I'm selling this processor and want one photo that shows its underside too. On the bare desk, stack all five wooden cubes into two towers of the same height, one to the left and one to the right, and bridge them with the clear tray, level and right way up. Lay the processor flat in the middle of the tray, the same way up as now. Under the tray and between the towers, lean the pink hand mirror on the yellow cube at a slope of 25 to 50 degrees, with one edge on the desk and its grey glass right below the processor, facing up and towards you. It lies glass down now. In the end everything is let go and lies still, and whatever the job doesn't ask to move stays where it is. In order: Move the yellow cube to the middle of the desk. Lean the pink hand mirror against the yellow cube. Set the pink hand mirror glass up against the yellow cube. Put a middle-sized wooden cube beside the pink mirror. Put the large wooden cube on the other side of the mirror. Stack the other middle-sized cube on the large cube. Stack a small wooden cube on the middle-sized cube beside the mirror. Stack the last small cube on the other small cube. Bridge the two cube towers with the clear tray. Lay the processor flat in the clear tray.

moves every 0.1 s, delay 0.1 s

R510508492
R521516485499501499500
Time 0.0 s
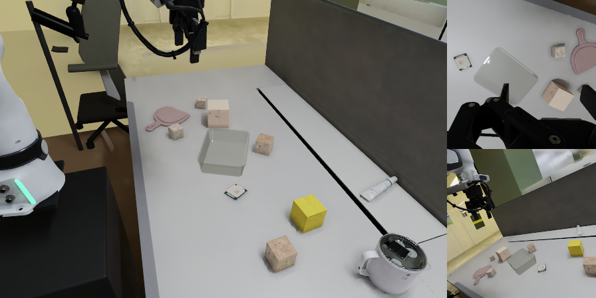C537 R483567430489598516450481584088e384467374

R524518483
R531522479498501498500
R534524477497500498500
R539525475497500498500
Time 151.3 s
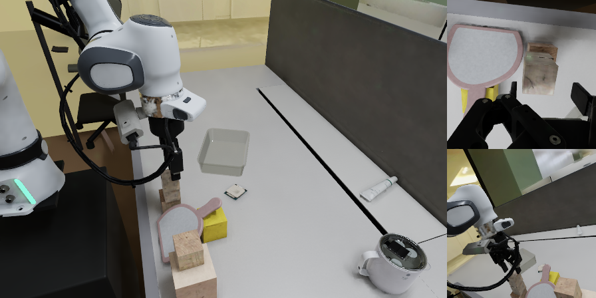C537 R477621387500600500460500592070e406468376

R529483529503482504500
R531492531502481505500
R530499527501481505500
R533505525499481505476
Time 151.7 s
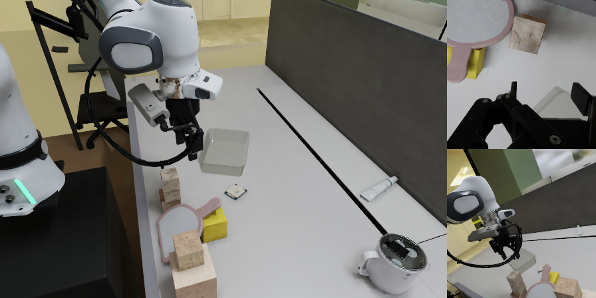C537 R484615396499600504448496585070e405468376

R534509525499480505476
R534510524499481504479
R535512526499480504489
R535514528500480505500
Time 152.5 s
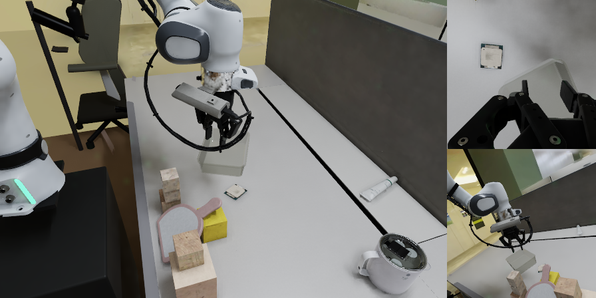C537 R503620416493600504418491557046e422475400

R536518527502481505500
R537519529502481505500
R536519528502481505500
R536521529502482505500
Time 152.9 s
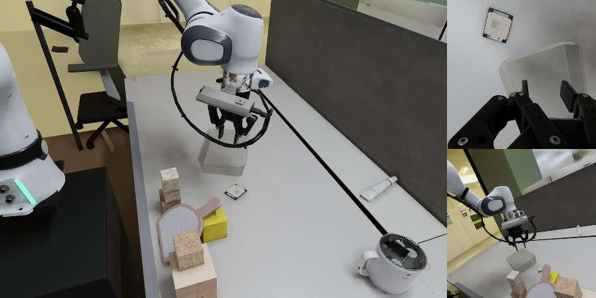C537 R511625425489599503409489540046e430483408

R534521528503483505500
R532520525503485505500
R528517520502487505500
R521511513502491504500
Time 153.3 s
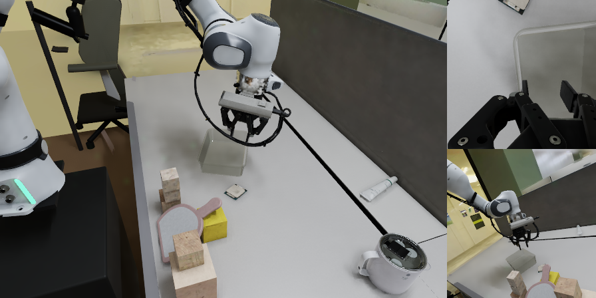C537 R519631433486599502404486524046e438491413

R516510509502493503500
R512510506502495503500
R509509504502496503500
R508508504502497503500
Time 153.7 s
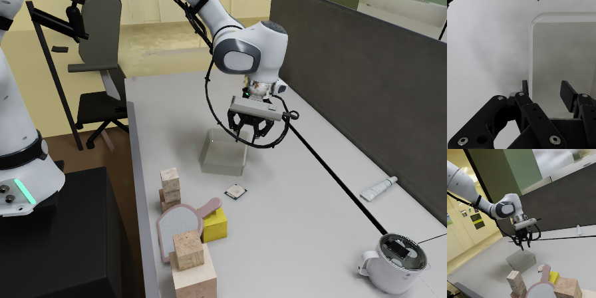C537 R523636437485599501403485517046e442497416

R507507503502497503500
R507506504502498503500
R507505504502498503500
R507505504502498503500
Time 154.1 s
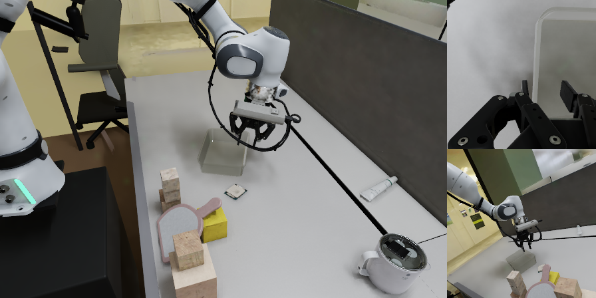C537 R525639438484599501402484514046e444500417

R506502502502498503500
R504500501502499502500
R503498500502500502500
R503496500
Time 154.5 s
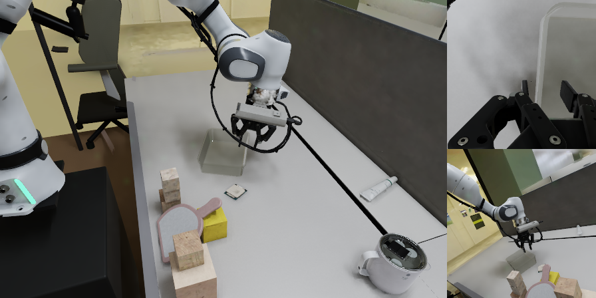C537 R525641438484599501402484513046e446501417

R503495500
R503495500
R502496500
R501497500
hold
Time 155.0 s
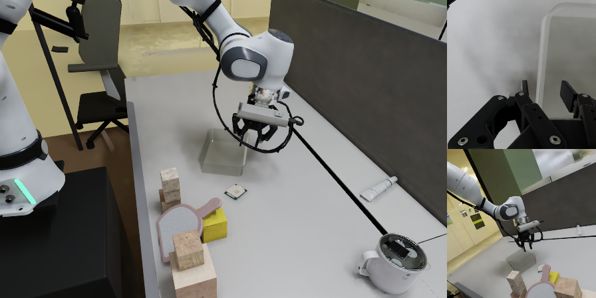C537 R526640438483599502402483513046e446502417

hold
hold
hold
hold
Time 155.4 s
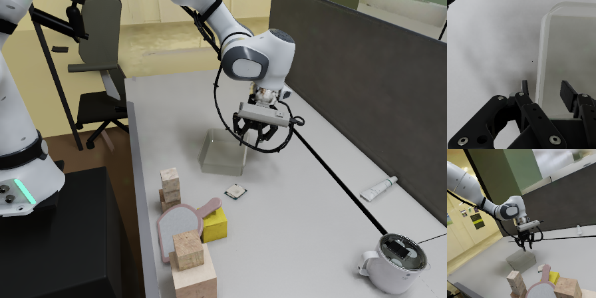C537 R526640439482598503402482512046e447502416

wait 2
R498508500
R497515500
R496523501
R496527501
R500522501
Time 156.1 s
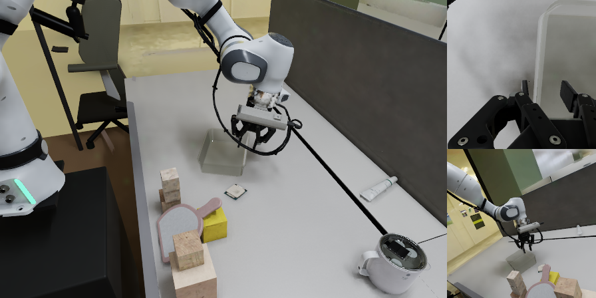C537 R524643439481598503403480513046e447503417

R503514500
R505507500
R507502500
R507501500
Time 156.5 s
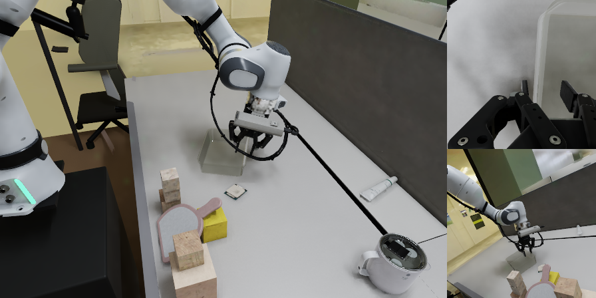C537 R523647439480598502403480513046e448505418

R506501500
R504502500500500498460
R502502500500500499460
R501502500500500500460
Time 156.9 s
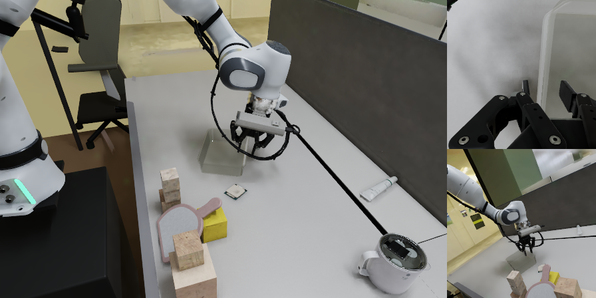C537 R525647439482598503402482513039e449505418

R500502500500500500467
R500501500500500500477
R500500500500500500487
R500500500500500500493
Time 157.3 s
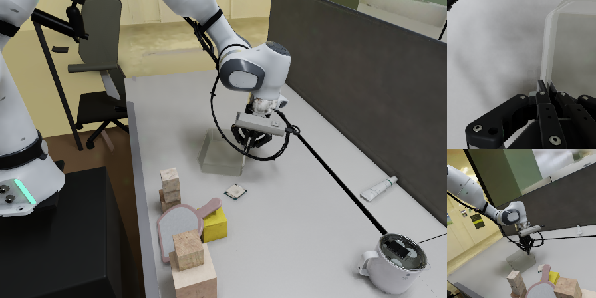C537 R525648439482598503402482513007e449505417

R500500500500500500493
R500500500500500500493
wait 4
R500485500
R500470500
R498449496
R495430491499498501493
R487420479499497502493
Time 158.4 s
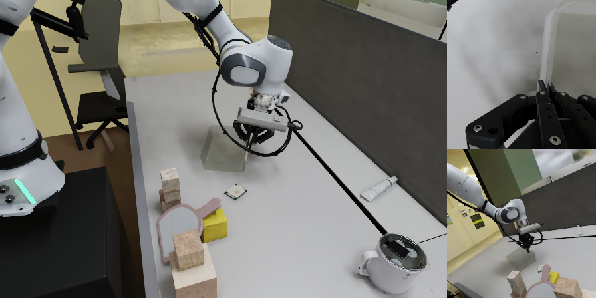C537 R527642440484599504402483512006e447502416

R479417470498496502494
R476439473498497503493
R469446464498495503493
R466451457498492503494
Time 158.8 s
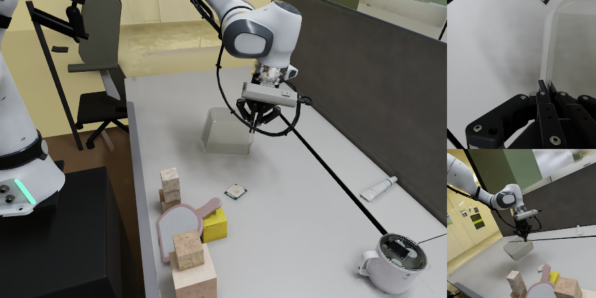C537 R528622435484599504402484509006e441491410

R465457451497491503494
R465460449498491503493
R465464451499492503494
R470474465499494503494
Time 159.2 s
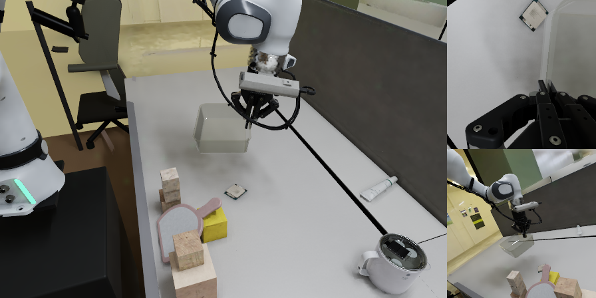C537 R523612422483599501401483501006e434484404

R470478464499494503494
R470480462499493502494
R469480455499491502494
R473483464499494502494
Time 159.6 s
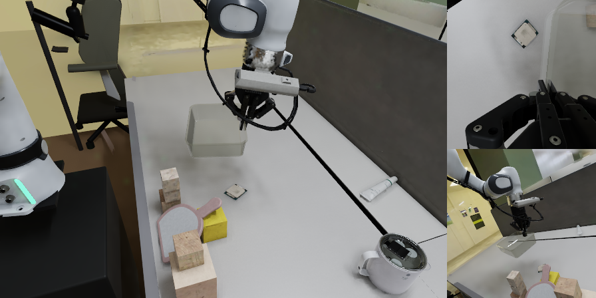C537 R519607412483598500402483495006e430479398

R472484463499494502494
R471485461499493503494
R469486455499491503494
R473488465499493502494
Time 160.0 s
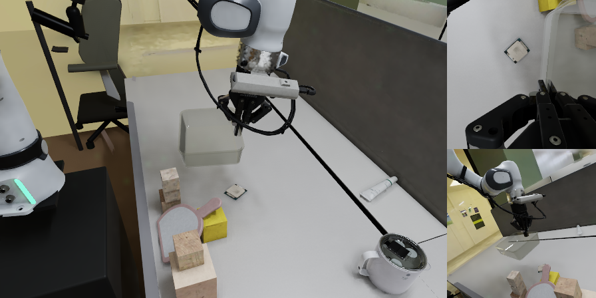C537 R515605401482598499402482489006e426476393

R472489464500493502494
R471491462500493502494
R470492456499492502494
R474493466499494502494
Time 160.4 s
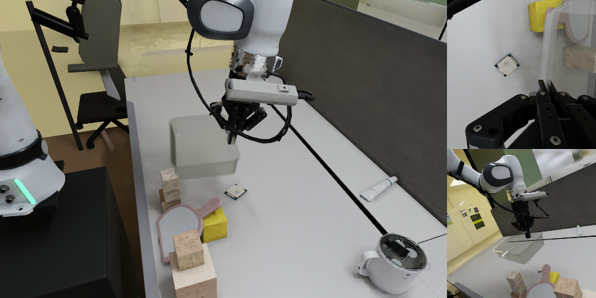C537 R511603391481598497403481482006e423474389

R474495465500493501494
R474498464500492501494
R473500458499491501494
R478500467499494500494
